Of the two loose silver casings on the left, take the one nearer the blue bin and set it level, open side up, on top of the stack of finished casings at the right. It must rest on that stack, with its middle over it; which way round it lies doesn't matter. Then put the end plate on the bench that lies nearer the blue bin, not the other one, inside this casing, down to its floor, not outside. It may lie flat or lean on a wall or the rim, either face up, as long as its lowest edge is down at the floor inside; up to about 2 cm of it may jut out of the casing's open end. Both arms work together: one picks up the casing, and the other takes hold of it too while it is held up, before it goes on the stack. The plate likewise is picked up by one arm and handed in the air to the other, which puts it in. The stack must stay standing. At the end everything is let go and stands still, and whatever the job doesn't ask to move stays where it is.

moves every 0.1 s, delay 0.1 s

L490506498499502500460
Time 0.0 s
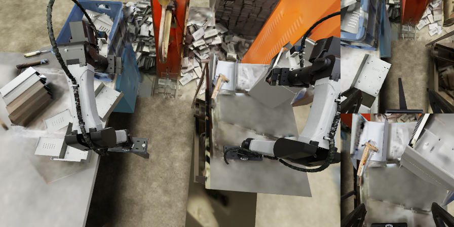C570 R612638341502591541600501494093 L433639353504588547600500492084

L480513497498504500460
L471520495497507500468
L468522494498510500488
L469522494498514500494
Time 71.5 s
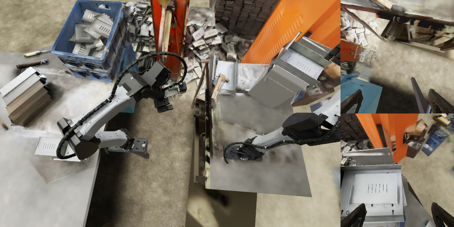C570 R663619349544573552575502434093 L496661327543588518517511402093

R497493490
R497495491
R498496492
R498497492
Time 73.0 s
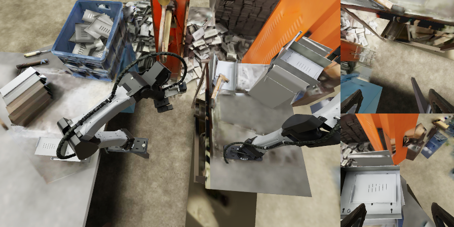C570 R663616347545572553575501434093 L496661327543588517517511402093

R499502496
R499502497
R499502497
R499502497
R499502497
R498502497
R498502497
R499501497
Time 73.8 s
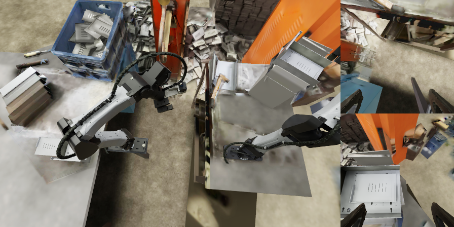C570 R663617347545572553576501434093 L496661327543588517517511402093

R499501498
R499501498
R499501498
R499501498
R499501498
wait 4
R500502499
R500502500
R500503500
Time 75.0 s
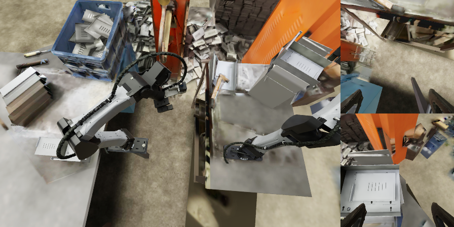C570 R662616346545572552576500434093 L496661327543588517517511402093

R500502500
R500502500
R500502500
R501502501
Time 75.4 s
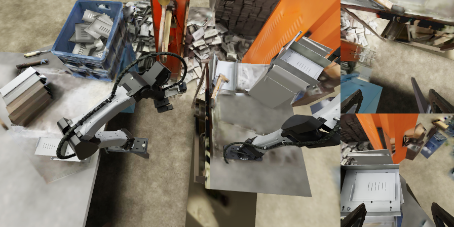C570 R662616346545572552576500434093 L496661327543588517517511402093

R501502501
R500502501
R500502501
R501502501
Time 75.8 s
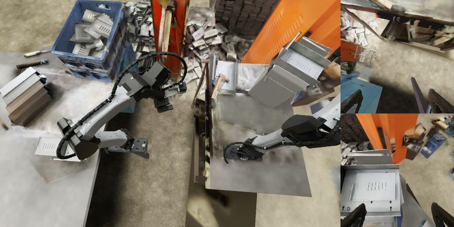C570 R662616346545572552576500434093 L496661327543588517517511402093

R501502501
R501502501
R501502501
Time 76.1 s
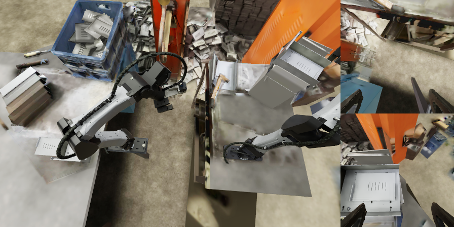C570 R662616346545572552576500434093 L496661327543588517517511402093

done
